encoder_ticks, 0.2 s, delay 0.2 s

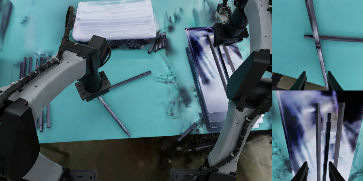R joints -11 131 131 -82 0 -17, 464 -322 144, 14 -3 -99, 10 -99 5, 37. L joints -20 97 69 -61 -1 -49, 283 130 80, 1 1 -100, 48 -88 0, 39. Camera 3 -1 709, 43 -1 -90, 0 -100 1
1920,3539,3539,1120,2048,1853,37,1820,3153,2835,1348,2036,1496,39

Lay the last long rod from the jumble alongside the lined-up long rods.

1920,3539,3539,1120,2048,1853,38,1762,3177,2753,1463,2017,1318,39
